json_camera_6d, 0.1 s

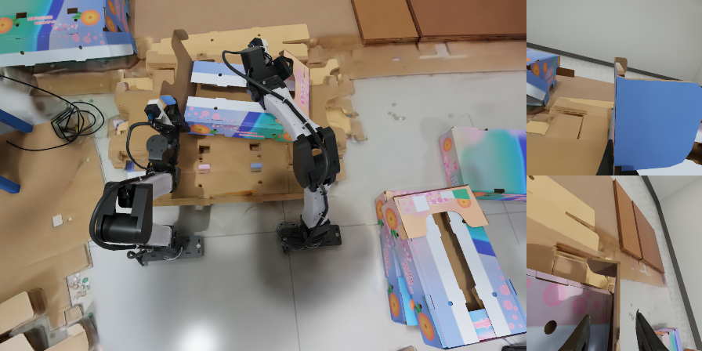R 72 -353 955, 50 -57 65, 65 -25 -72, 40. L -276 -224 908, 3 -97 22, 97 -3 -22, 3. Camera 1017, 3 -36 -93
{"right": {"position": [0.072, -0.353, 0.955], "rotation": [-0.575, -0.781, -0.245, 0.648, -0.251, -0.719], "gripper": 0.040}, "left": {"position": [-0.276, -0.224, 0.908], "rotation": [-0.225, -0.224, -0.948, 0.974, -0.026, -0.225], "gripper": 0.003}}

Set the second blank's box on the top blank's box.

{"right": {"position": [0.078, -0.363, 0.958], "rotation": [-0.572, -0.778, -0.258, 0.661, -0.250, -0.708], "gripper": 0.033}, "left": {"position": [-0.277, -0.224, 0.906], "rotation": [-0.224, -0.222, -0.949, 0.974, -0.031, -0.223], "gripper": 0.000}}
